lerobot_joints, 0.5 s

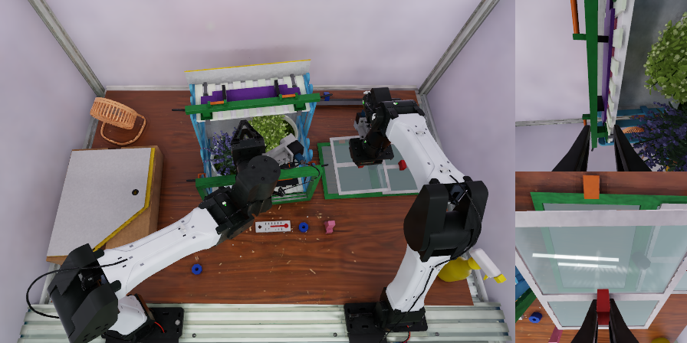R joints 2 116 98 -70 0 0, 396 -285 97, 4 -1 -100, 6 -100 1, 12. L joints -53 94 70 14 -61 79, 383 36 299, 99 13 -11, -10 -3 -99, 27. Camera 9 11 875, 42 0 -91, -2 -100 -1
{"right_j1.pos": 2.2, "right_j2.pos": 115.8, "right_j3.pos": 98.3, "right_j4.pos": -70.2, "right_j5.pos": 0.1, "right_j6.pos": -0.4, "right_grip.pos": 13, "left_j1.pos": -52.9, "left_j2.pos": 94.4, "left_j3.pos": 69.8, "left_j4.pos": 13.6, "left_j5.pos": -60.6, "left_j6.pos": 79.4, "left_grip.pos": 29}

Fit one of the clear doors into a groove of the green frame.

{"right_j1.pos": 0.1, "right_j2.pos": 90.8, "right_j3.pos": 78.3, "right_j4.pos": -56.3, "right_j5.pos": -1.4, "right_j6.pos": -2.3, "right_grip.pos": 0, "left_j1.pos": -44.9, "left_j2.pos": 80.9, "left_j3.pos": 65.9, "left_j4.pos": -15.0, "left_j5.pos": -53.7, "left_j6.pos": 64.0, "left_grip.pos": 0}
